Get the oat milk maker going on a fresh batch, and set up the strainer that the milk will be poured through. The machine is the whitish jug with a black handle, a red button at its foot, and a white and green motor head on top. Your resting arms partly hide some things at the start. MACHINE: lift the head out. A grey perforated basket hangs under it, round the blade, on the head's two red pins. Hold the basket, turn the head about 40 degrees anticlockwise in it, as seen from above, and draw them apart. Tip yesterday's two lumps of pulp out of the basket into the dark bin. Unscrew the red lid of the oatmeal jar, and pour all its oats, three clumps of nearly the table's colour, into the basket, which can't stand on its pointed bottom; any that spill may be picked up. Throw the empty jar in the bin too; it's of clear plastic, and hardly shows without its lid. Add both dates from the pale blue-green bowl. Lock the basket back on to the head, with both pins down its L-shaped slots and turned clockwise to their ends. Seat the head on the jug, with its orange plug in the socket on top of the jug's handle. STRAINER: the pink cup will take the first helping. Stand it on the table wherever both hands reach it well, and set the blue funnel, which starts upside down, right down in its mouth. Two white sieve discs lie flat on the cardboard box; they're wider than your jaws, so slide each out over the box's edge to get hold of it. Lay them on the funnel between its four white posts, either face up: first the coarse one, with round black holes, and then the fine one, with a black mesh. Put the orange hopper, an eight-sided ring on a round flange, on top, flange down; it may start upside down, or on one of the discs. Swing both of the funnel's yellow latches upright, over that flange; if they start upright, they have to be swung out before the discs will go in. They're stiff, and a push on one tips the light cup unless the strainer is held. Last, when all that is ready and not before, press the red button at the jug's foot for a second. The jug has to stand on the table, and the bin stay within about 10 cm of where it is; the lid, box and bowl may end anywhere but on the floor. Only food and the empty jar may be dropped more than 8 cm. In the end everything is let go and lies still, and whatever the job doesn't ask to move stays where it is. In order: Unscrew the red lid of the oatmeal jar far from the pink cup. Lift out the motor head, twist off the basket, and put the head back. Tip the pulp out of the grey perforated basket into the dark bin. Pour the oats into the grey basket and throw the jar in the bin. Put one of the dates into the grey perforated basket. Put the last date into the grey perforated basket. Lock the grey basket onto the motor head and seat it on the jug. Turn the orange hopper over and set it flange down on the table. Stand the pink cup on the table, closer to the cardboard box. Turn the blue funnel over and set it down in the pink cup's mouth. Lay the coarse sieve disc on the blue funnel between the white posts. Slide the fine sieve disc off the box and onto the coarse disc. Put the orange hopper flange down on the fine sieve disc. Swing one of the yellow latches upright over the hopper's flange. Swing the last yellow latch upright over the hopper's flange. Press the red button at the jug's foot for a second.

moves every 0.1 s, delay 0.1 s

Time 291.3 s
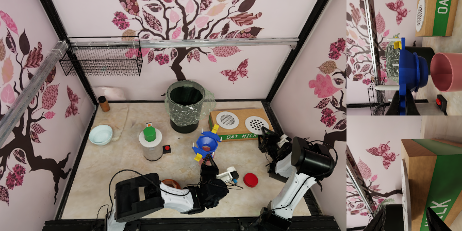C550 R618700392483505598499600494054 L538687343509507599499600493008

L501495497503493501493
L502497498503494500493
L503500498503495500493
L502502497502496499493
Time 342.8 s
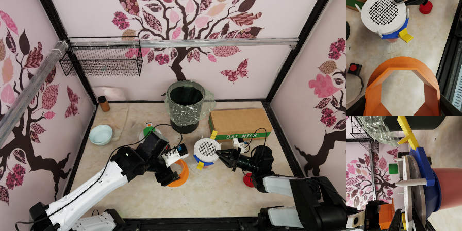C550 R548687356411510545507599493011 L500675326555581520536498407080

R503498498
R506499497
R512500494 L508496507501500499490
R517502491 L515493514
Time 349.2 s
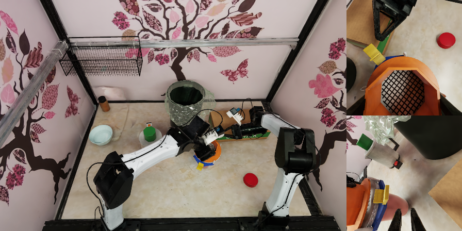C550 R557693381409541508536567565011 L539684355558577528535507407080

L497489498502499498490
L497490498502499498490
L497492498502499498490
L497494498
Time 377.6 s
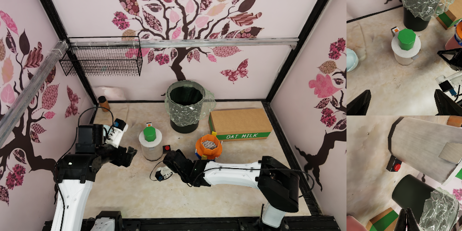C550 R500704352476561575449426544000 L454658340531573561590498456090

R499470502507504510500
R498476502505503508500
R498487502503502505500
R499497501
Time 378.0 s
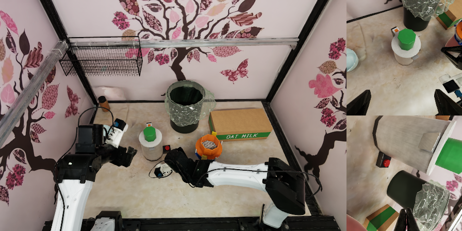C550 R500697353474555580457420541000 L454658340531573561590498456090

hold
R499502500
R499503500
R499503500
R499503500
R499503500
R499503500
R499503500
R499503500
R499502500
R499502500
R499502500
R499502500
R499502500
hold
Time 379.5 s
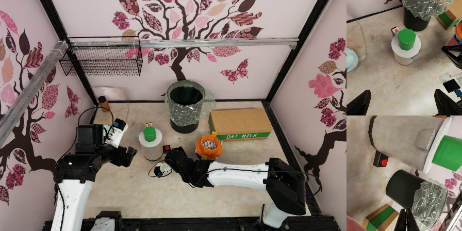C550 R500696353474554580458419541000 L454658340531573561590498456090

hold
R500500500500499500540
R500500500500499500540
R500500500500499500540
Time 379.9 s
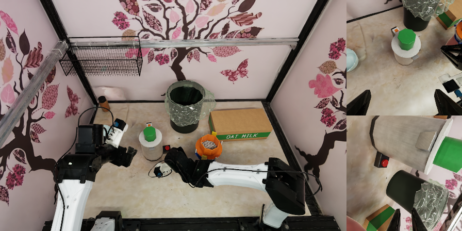C550 R499697353474554580458419541026 L454658340531573561590498456090

R500499499500500500540
R500499500500500500540
R501499500501500500527
R501499500501500500511
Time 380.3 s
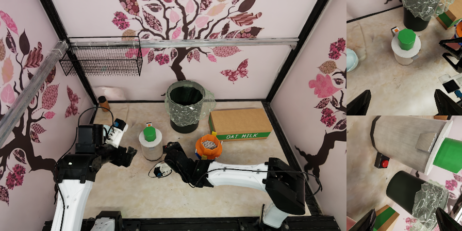C550 R499697353474555580458419541084 L454658340531573561590498456090

hold
hold
hold
hold
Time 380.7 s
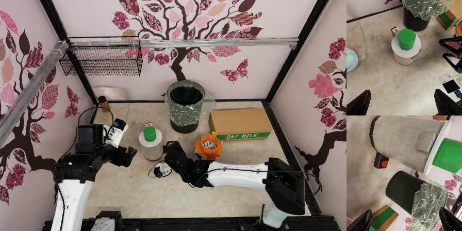C550 R499697353473554580458419541091 L454658340531573561590498456090

hold
hold
R501498501
R501498501
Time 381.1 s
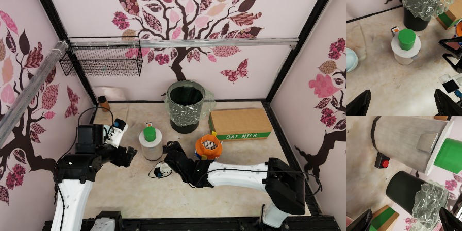C550 R499697353474554580457419541091 L454658340531573561590498456090

R501498500
hold
hold
R501498501
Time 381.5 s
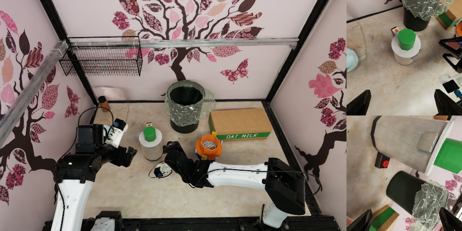C550 R499697353474554580457419541091 L454658340531573561590498456090

R501498501
R500498500
hold
hold
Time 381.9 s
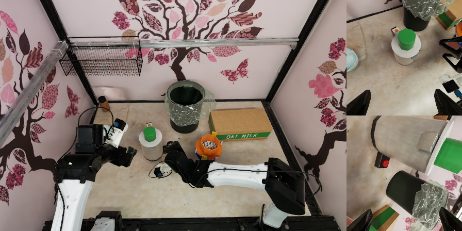C550 R500697353474554580457419541091 L454658340531573561590498456090

hold
hold
hold
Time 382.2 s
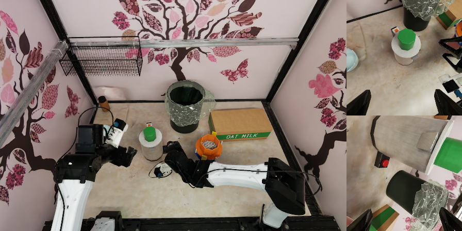C550 R500697353474554580457419541091 L454658340531573561590498456090

hold
hold
hold
hold
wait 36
done
